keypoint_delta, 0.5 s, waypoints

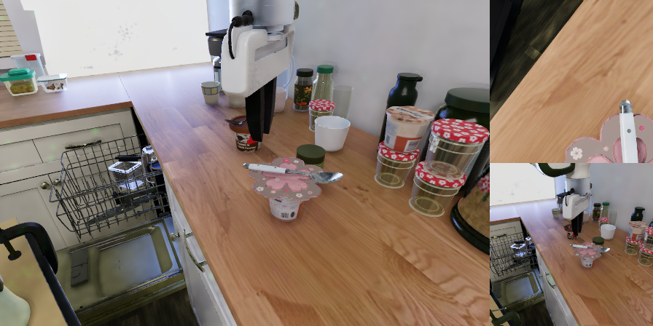R 24 192 431, 0 100 0, 41 0 91, 31. Camera 384, -1 51 86, 100 2 0

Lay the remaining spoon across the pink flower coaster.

done
